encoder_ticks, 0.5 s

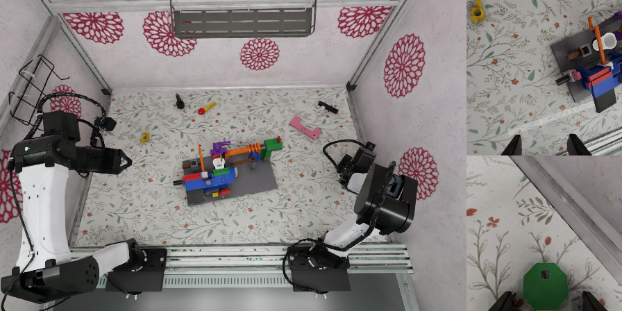R joints -28 105 35 26 6 6, 348 -505 13, 59 -42 -69, -58 -81 0, 51. L joints 12 75 84 -83 21 19, 253 296 268, 34 -29 -89, -23 -95 23, 38. Camera -42 -35 905, 44 1 -90, -1 -100 -2
1732,3247,2446,2339,2115,2113,51,2187,2896,3005,1103,2285,2267,38

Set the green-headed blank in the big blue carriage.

1731,3254,2456,2339,2114,2112,52,2187,2896,3007,1103,2286,2267,39
